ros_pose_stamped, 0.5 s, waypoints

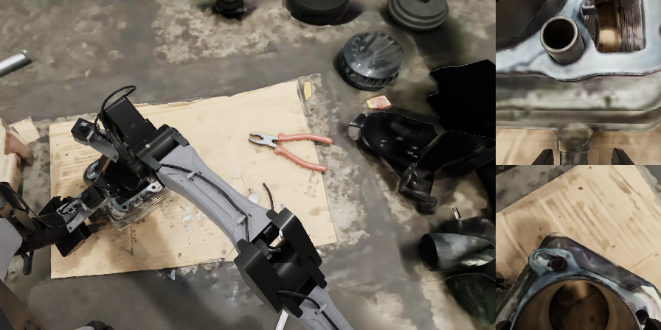R 356 279 106, 17 60 -78, 96 -28 -1, 92. L 257 330 37, 47 -35 -81, -73 -66 -14, 42. Camera 60 -12 821, 40 3 -91, 8 -100 0
right_pose: {position: {x: 0.3564, y: 0.2793, z: 0.1057}, orientation: {x: -0.755, y: -0.565, z: -0.262, w: 0.204}}
right_gripper: {position: 0.0920}
left_pose: {position: {x: 0.2569, y: 0.3304, z: 0.0368}, orientation: {x: 0.860, y: -0.406, z: 0.304, w: 0.061}}
left_gripper: {position: 0.0425}

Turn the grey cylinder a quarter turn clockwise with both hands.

right_pose: {position: {x: 0.3556, y: 0.2764, z: 0.1064}, orientation: {x: -0.758, y: -0.562, z: -0.263, w: 0.203}}
left_pose: {position: {x: 0.2588, y: 0.3356, z: 0.0347}, orientation: {x: 0.860, y: -0.410, z: 0.301, w: 0.048}}
left_gripper: {position: 0.0424}
